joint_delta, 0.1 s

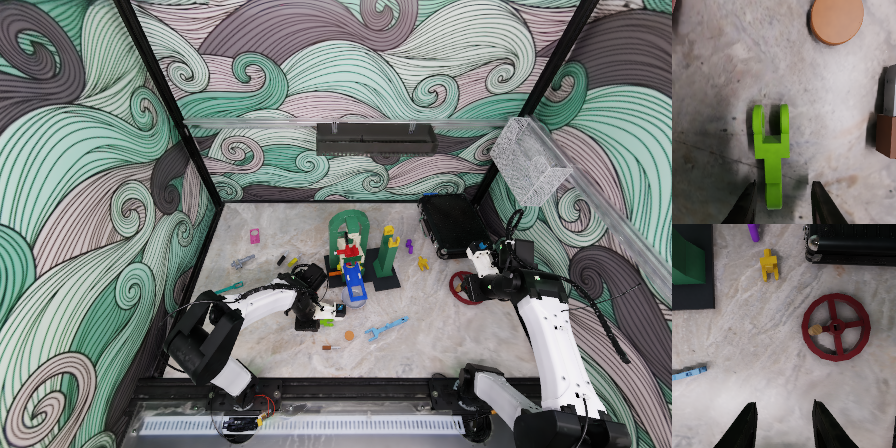R joints -10 59 60 -64 -9 -16, 235 -321 190, 46 7 -88, 14 -99 0, 39. L joints -37 89 47 -41 11 53, 194 121 25, -2 -22 -97, -100 1 2, 37. Camera -126 57 887, 64 0 -76, 0 -100 0

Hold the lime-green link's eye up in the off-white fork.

R500500500500501500501 L501512493527493492501
